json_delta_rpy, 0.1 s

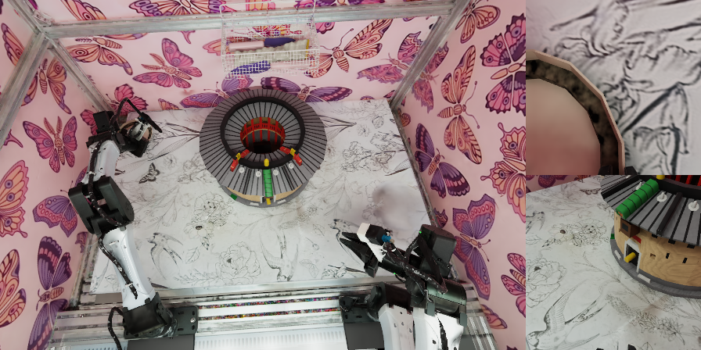R 158 -199 211, 55 75 -36, 81 -59 1, 12. L 614 433 21, 56 -16 -81, -53 -82 -21, 7. Camera 25 7 869, 44 -2 -90, -6 -100 -1

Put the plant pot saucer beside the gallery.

{"right": {"grip": 0.12}, "left": {"position": {"x": 0.5, "y": 0.0, "z": 5.2}, "grip": 0.00}}
